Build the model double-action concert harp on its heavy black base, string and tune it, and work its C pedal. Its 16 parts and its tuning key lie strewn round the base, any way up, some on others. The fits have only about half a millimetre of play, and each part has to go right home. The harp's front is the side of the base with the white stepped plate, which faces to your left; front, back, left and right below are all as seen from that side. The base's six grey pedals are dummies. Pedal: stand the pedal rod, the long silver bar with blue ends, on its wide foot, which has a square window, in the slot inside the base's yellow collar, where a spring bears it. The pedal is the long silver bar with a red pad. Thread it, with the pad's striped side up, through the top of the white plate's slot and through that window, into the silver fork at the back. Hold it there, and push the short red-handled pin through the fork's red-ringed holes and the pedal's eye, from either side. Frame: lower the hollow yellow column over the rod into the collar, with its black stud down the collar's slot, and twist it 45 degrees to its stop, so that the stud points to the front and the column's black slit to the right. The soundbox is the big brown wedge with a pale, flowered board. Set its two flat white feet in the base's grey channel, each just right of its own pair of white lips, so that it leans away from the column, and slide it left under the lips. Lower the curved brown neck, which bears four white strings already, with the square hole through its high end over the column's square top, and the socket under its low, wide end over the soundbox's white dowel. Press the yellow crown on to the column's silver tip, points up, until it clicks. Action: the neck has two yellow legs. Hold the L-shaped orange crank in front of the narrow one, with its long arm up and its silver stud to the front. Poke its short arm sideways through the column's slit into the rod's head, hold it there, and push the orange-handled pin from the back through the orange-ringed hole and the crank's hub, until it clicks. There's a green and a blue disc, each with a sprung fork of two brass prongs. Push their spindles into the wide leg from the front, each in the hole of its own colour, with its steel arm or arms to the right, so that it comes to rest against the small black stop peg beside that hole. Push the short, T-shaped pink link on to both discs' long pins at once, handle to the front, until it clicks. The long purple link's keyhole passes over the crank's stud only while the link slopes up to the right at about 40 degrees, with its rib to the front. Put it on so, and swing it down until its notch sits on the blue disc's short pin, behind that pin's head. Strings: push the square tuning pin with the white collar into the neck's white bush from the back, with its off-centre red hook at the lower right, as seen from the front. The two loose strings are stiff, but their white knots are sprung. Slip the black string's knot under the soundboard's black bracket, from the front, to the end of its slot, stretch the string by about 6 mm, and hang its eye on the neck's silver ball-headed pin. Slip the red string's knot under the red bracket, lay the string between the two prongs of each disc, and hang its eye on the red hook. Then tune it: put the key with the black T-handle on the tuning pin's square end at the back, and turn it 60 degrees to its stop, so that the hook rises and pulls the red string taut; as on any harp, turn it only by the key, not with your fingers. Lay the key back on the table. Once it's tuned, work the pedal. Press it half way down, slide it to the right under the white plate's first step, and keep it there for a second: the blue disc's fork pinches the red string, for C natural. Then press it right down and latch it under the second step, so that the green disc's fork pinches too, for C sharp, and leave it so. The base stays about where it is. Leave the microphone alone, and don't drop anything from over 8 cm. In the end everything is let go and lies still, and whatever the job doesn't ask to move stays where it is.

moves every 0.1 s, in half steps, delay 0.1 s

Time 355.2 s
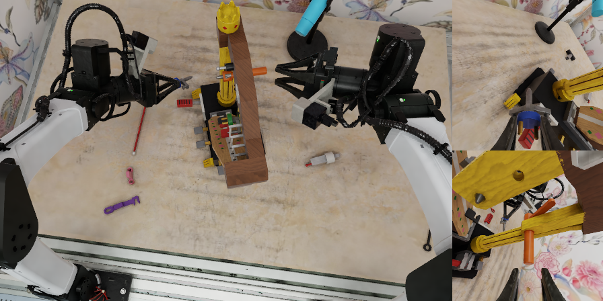C576 R525628318406521526493411546023 L472662330580548536560440448025

L530386439483512448490
L530384436483516450490
L529384430481518450490
L526388426478520455490
